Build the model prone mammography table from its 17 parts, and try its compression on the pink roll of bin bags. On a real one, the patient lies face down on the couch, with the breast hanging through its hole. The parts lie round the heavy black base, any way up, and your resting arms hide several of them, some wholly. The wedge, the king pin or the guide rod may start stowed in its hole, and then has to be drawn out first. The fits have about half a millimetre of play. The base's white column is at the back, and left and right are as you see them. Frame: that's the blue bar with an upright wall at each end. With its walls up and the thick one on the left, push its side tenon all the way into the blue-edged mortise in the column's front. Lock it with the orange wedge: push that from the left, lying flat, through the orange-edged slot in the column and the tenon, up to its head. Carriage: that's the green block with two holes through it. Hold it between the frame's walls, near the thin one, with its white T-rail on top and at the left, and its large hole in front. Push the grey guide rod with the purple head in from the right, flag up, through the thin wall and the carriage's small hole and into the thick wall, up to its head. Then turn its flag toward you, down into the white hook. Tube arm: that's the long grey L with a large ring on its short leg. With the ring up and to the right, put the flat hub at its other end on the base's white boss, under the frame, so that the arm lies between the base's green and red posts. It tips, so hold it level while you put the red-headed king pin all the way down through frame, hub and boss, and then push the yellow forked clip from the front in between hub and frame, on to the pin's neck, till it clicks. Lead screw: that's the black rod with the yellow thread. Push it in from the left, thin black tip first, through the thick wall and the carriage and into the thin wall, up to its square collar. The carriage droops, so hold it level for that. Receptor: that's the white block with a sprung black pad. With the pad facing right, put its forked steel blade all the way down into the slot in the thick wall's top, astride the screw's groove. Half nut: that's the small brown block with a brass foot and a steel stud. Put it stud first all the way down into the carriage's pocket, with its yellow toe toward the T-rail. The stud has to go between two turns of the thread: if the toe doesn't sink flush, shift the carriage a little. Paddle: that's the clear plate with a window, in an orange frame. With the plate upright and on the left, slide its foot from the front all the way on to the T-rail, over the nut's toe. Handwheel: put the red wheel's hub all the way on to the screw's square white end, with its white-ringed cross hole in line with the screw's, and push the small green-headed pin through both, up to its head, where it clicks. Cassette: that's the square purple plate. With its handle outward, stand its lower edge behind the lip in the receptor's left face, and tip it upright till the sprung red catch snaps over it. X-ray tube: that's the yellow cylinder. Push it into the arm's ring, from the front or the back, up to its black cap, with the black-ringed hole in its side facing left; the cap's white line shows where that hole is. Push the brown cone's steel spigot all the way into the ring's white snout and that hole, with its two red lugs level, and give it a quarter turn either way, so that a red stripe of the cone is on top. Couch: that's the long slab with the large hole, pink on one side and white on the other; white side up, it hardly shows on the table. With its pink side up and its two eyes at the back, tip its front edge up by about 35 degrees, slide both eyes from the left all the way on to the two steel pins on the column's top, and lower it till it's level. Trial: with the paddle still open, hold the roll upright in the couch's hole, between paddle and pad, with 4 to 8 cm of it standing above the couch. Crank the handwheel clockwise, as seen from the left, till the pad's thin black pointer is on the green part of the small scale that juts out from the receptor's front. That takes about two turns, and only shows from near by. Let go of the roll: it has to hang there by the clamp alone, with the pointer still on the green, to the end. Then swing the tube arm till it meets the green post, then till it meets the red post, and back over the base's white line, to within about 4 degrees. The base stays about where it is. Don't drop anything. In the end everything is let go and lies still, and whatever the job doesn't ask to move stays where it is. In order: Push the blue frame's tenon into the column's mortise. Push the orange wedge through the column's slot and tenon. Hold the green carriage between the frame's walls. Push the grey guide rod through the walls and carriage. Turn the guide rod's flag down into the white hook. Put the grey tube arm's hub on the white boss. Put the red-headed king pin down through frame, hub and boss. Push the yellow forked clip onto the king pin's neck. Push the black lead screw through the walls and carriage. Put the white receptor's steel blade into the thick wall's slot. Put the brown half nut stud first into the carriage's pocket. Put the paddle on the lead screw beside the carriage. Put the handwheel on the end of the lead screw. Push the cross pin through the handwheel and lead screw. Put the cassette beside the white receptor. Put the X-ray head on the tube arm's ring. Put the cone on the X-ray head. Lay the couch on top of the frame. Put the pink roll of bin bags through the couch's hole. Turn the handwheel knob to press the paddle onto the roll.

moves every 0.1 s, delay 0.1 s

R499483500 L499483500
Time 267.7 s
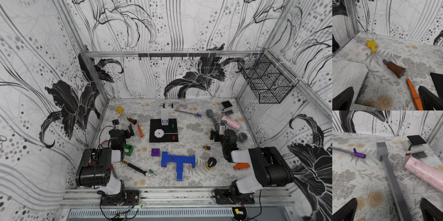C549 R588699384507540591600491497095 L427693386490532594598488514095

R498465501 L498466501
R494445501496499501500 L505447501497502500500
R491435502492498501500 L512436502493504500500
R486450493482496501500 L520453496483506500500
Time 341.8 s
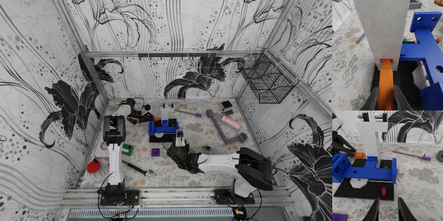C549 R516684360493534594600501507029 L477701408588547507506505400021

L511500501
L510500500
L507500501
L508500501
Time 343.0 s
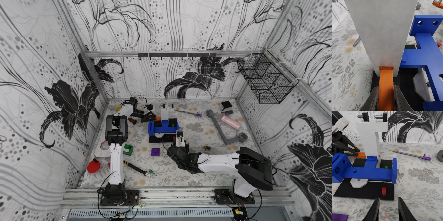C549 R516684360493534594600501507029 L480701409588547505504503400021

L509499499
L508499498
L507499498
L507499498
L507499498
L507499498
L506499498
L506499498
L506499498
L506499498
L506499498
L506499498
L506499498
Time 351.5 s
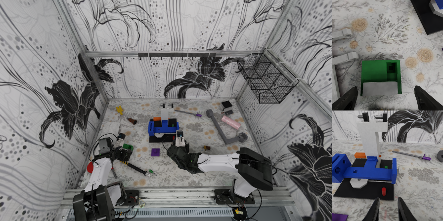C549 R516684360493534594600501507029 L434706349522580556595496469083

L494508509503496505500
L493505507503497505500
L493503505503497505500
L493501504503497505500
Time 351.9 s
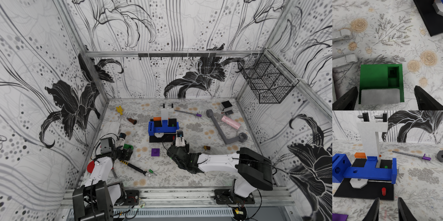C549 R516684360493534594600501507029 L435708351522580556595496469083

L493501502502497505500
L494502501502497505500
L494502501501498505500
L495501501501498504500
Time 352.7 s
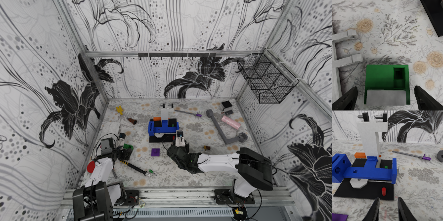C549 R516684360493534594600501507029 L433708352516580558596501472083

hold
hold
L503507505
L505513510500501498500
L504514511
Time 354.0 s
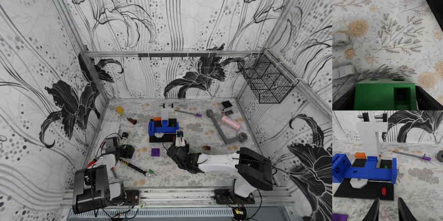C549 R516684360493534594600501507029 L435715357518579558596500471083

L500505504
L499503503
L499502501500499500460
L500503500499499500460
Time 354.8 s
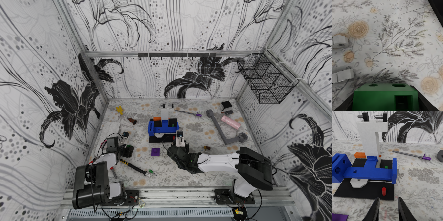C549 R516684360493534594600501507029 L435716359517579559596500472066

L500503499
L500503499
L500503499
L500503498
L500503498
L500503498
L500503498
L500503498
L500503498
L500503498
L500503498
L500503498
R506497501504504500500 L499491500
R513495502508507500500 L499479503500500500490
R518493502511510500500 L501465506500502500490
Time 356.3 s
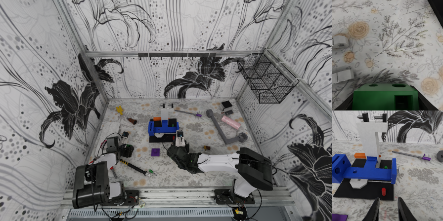C549 R516684360494533594600501506029 L435716359517579559596499472066

R520493501512511499500 L504452510501504501490
R517491501511511500500 L506448513502506501490
R517491500511511500500 L514453513500510501490
R518492499510511499500 L520460512498514500490
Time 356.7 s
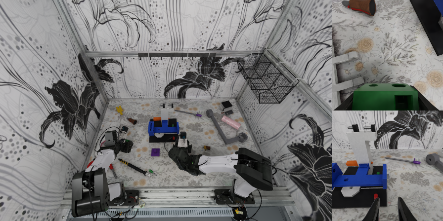C549 R521682361503524597600502497029 L436704363518578559595501470066

R520494498510511499500 L525462514498517500490
R518496511504510497500 L529465517498519500490
R517498525498508496500 L533467518498520500490
R514499532494507495500 L532470516499519499490
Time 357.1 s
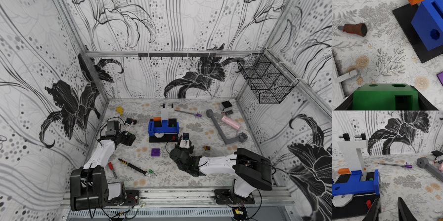C549 R526680361511517598599502488029 L442694369525580555590502456066

R516499539490506495500 L533472515499519499490
R515504538487503494500 L533473514500519498490
R517508538485502494500 L535474515500520498490
R521510536483502494500 L537474515500520498490
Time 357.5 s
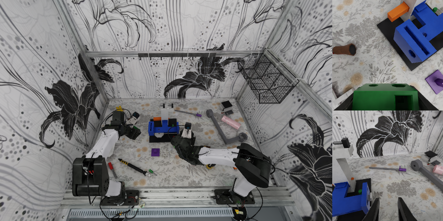C549 R532677374521523595598500479029 L451688376533581548581502441066

R523511534482502495500 L538475514500520498490
R525510531481502496500 L538476512500520498490
R527511530480502498500 L540476510501520497490
R528512528480502499500 L542477509500521497490
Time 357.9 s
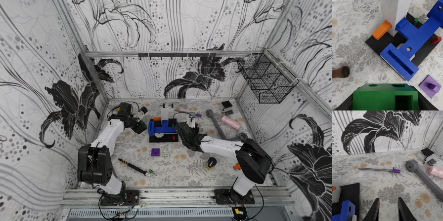C549 R540677386527536590596495474029 L462683382541582541569502427066

R527513525480502500500 L540478507500520497490
R526515523480502501494 L542479506500521497490
R524515523479501503494 L543481503500521497490
R522515520480501503500 L542482501500520497490
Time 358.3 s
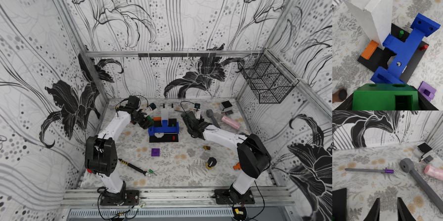C549 R550677396530550581595491470026 L474679387548582532554502416066

R519516520480501505500 L544483498500520496490
R515519520480500506500 L544484496500520496490
R513520519481500506500 L542484496500519496490
R508525521481499507500 L544487494499520496490
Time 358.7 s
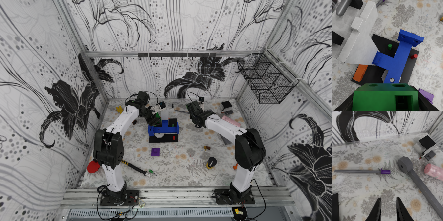C549 R556679404530562573594491468024 L486678389552582524539502408066

R502528523480499508500 L545489492499520496490
R498529523481498508500 L542490490499519495490
R499534522482498509500 L542496487498519495490
R501536517483498508500 L538499487498518495490
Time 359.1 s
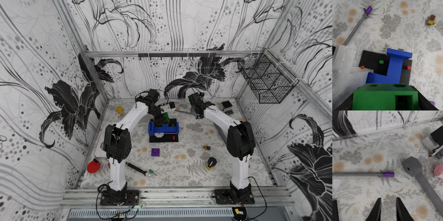C549 R557685415525575561595494469024 L502678389557581513520502402066

R501535515485499508500 L534500488499516495490
R501530511487499507500 L527499489499514495490
R501525507491499505500 L518499490499510495490
R502521505493499503500 L511499493500507495490
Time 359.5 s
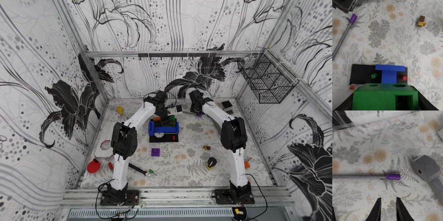C549 R558693421520583553595497470024 L510681387558581505507501400066

R503518504495499502500 L507500494500504495490
R503516505497499502500 L505502496499503496490
R504514505 L505501496499503496490
R504513506 L505498497500503495490
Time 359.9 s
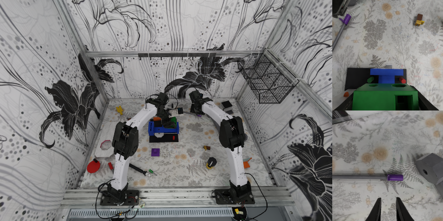C549 R558698422518585549595498470024 L512685386558581502503501400066

R504515506 L505501496499503496490
R504516507 L504503495499503496490
R503514506 L505499496499503496490
R503512505 L504497496499503496490
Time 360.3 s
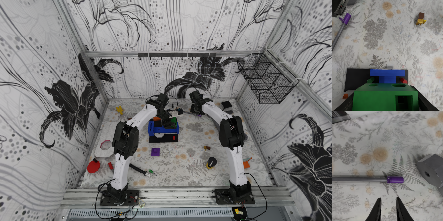C549 R558700424517586549595498470024 L513687386559581503503501400066

R502509504 L505494496499503496490
R502506503 L505494495499503496490
R502506503 L504494495499503496490
R502506503 L504494495499502496490
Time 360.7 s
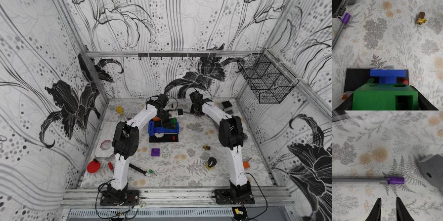C549 R558701424517586549595498470024 L513688386559581503503502400066

R502506502 L503495495499502496490
R502504502 L503495496499502497490
L502494498
R499498501 L501494499
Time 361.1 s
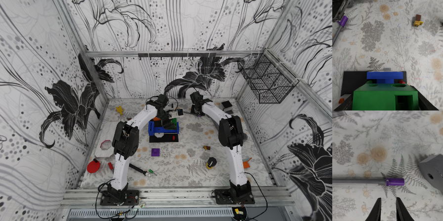C549 R559703424517586548596498471024 L514688385561579501501500400066

R499498501 L500495500
L500495500
L499496501
L500496501
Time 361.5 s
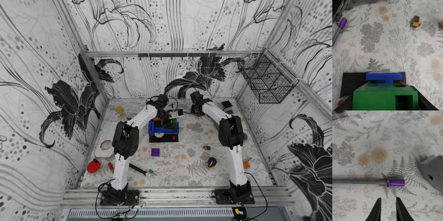C549 R559703425516586548596498471024 L514687384562578500500500400066

L500496501
L500496501
L500497501
L500497501
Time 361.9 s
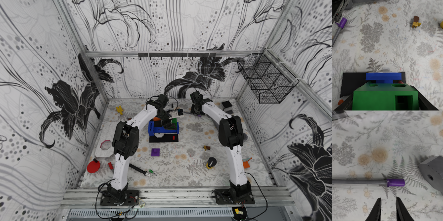C549 R559703425516586548596498471024 L514687384562579500500500400066

L500497501
L499498501
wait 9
R502509504499500500500
R503515507
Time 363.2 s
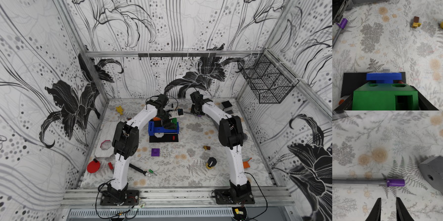C549 R559703425516586548596498471024 L514687385562578500500500400066

R503518508498500500500
R504517508
R503511509
R503507508
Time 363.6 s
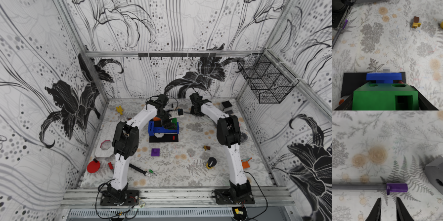C549 R560709426517587546595497470024 L514687385562578500500500400066

R502505509
R501505509
R501506509
R501506508
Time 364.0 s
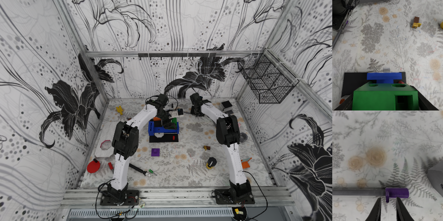C549 R560711428517587546595497470024 L514686385562578500500500400066

R501505507
R501502506
R501500506
R500499505502500501476
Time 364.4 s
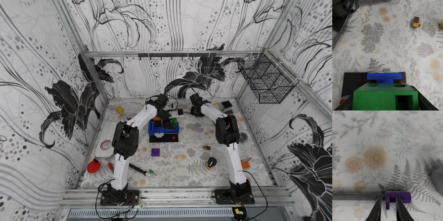C549 R561713429517587545595497470024 L514686385562578500500500400066

R500499505502500501476
R500499504501500501492
R501500503
R501499503
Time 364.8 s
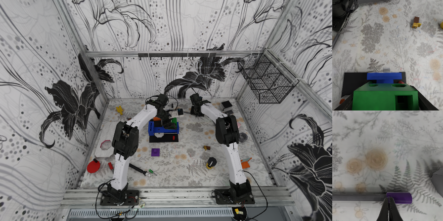C549 R561713429517587546596497471004 L514686385562578500500500400066

hold
hold
hold
hold
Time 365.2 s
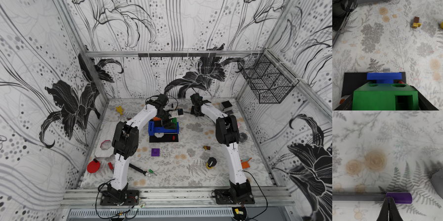C549 R561713430517587546595498470004 L514686385562578500500500400066

hold
R499490501
R500481501
R501462499499500499497
R502448494497499499497
R504444479492494497497
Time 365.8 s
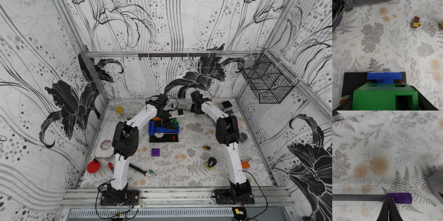C549 R560708432516586548596499471004 L514686385562578500500500400066

R507450462486490496497
R509457442483488493497
R510448433485487493497
R507449448492490495497
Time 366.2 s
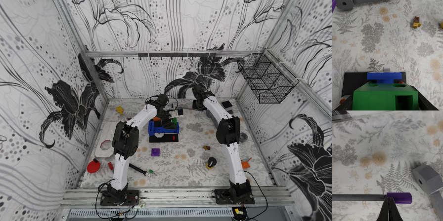C549 R561694425515590541597493479004 L514686385562578500500500400066

R508446449495491496497
R509453446494491495497
R512458433491490493497
R512454428492489493497
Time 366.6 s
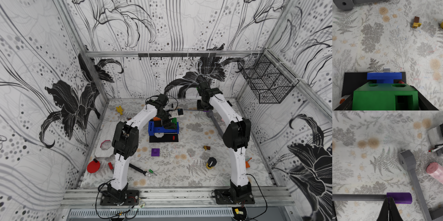C549 R565680412516592537598488487004 L514686385562578500500500400066

R511457432493490494497
R511463438494490494497
R511471444494491494497
R509484457494494494497
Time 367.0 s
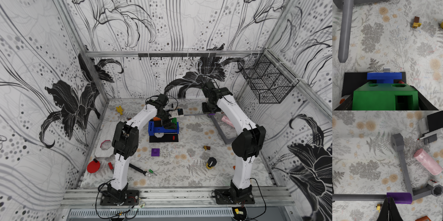C549 R568669397516592535599484495004 L514686385562578500500500400066

R509485456495494494497
R511484453495494494497
R514480445495493494497
R511479457497494495497
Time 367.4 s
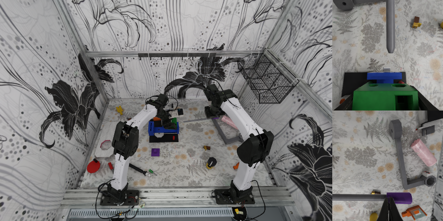C549 R570666387518594530598481502004 L514686385562578500500500400066

R510483455497493495497
R510489452496492494497
R511493443494491494497
R509490455496493495497
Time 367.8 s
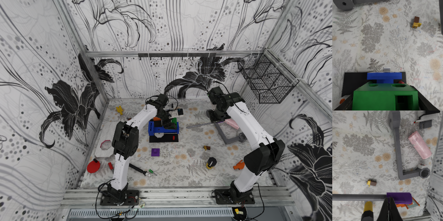C549 R573661374518594529597478509004 L514686385562578500500500400066

R501498459498490497497
R492510460499487498497
R487519458499485498497
R478519471502485501497
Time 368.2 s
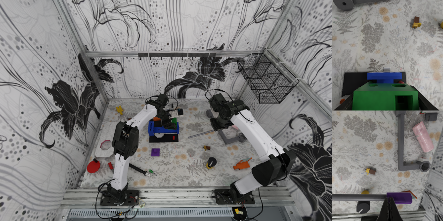C549 R572663362518594528595476520004 L514686385562578500500500400066

R472519485505487505497
R466524494506488507497
R474517496505492506497
R472515498505492507497
